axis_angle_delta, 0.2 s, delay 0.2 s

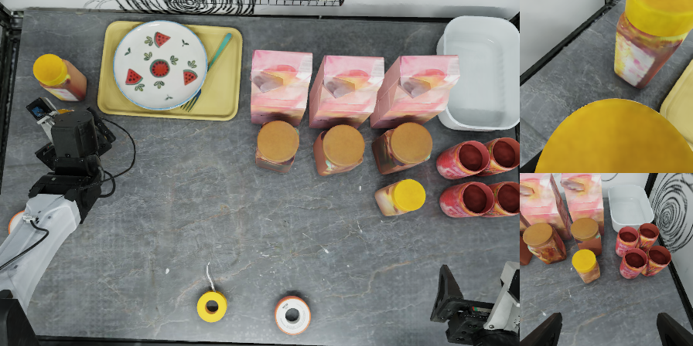R 222 -327 246, 78 -8 -62, -10 -99 -1, 89. L 473 371 62, 55 48 -68, 64 -77 -2, 81. Camera 277 3 865, 15 -1 -99, 2 -100 1

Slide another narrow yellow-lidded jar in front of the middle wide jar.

right position: 0.0 0.0 0.0; rotation: 0.57 0.72 -0.40 0.1; gripper: 9.0
left position: 0.4 -0.2 -1.1; rotation: -0.22 -0.21 -0.95 2.1; gripper: 7.1
